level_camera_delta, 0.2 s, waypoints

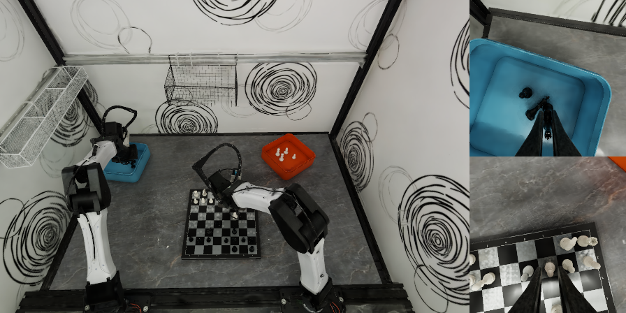R 1 853 485, 8 87 49, 99 0 -16, 23. L -471 849 705, -9 87 49, 98 0 18, 13. Camera 896, 0 77 64, 100 0 0

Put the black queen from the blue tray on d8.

R499494501500500500499 L499491500500500500496
